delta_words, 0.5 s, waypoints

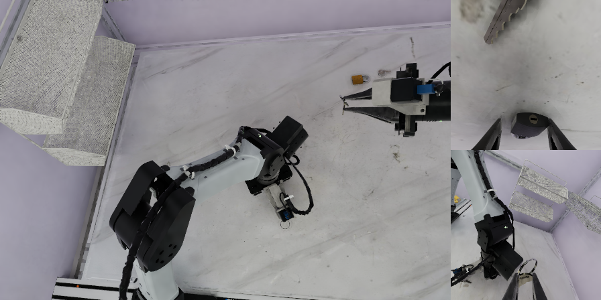R 92 510 310, -96 17 20, 12 -42 90, 14. L -78 832 319, -11 97 20, -92 -2 -39, 48. Camera 848, -19 88 43, 98 21 0

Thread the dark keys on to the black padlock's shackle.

R right 0 tipaway 0 close 14 L right 5 away 6 tipaway 0 close 1
